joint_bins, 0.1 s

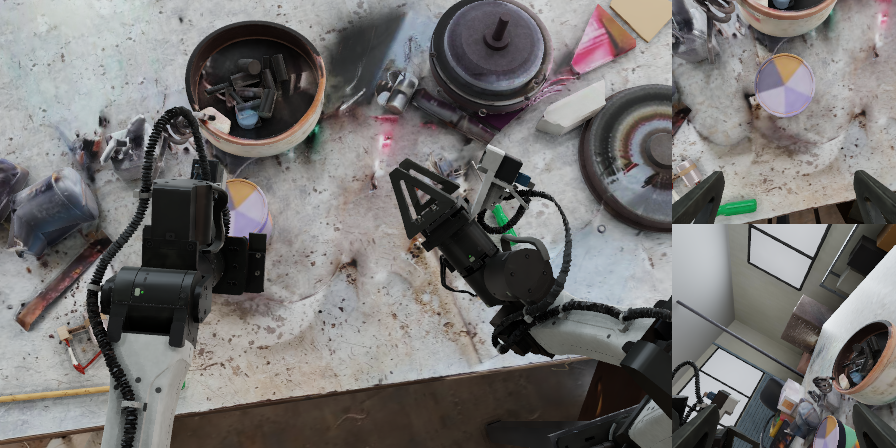R joints 31 101 34 80 7 62, 403 -95 241, 89 39 22, 36 -33 -87, 94. L joints -22 101 97 -61 0 0, 390 152 212, 38 -16 -91, -38 -93 0, 93. Camera 155 72 1041, 26 -8 -96, -31 -95 0

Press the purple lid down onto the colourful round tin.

128 128 128 128 128 128 254 128 128 128 128 128 128 254
